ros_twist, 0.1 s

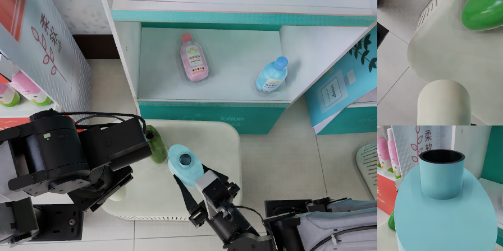R 86 -21 162, 79 59 -14, 60 -80 0, 43. L 65 127 145, -8 -6 -99, 66 -75 -1, 39. Camera 5 9 703, 31 -6 -95, -2 -100 5

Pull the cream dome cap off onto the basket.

right_twist: {linear: {x: 0.006, y: -0.005, z: 0.001}, angular: {x: -0.02, y: -0.01, z: 0.01}}
right_gripper: {position: 0.000}
left_twist: {linear: {x: 0.000, y: 0.023, z: -0.181}, angular: {x: 0.04, y: 0.08, z: 0.13}}
left_gripper: {position: 0.000}
